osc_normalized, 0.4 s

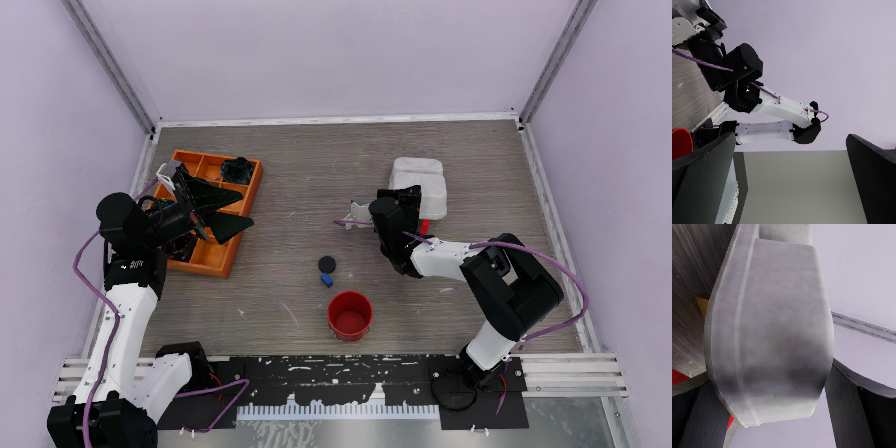R 391 -194 107, 90 -15 -41, 41 -4 91, 63. L 243 160 334, 51 -86 0, -2 -1 100, 90. Camera -141 -35 952, 49 3 -87, -1 -100 -4

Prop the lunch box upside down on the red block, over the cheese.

[0.002, 0.002, 0.004, 0.009, -0.010, 0.001, -0.99, 0.000, 0.000, 0.000, 0.000, 0.000, 0.000, -1.00]
